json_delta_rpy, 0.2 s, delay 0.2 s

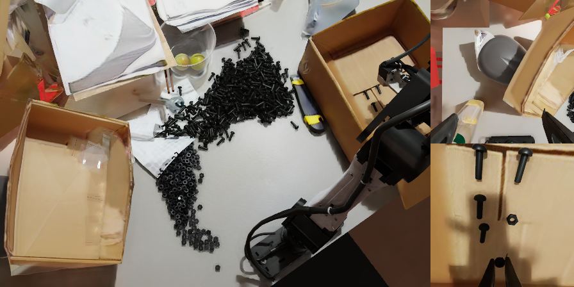R 79 -570 44, 6 0 -100, -6 -100 0, 9. L 269 274 304, 43 -2 -90, -1 -100 2, 92. Camera -14 -18 932, 29 -19 -94, -55 -84 0

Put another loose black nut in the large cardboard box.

{"right": {"grip": 0.05}}
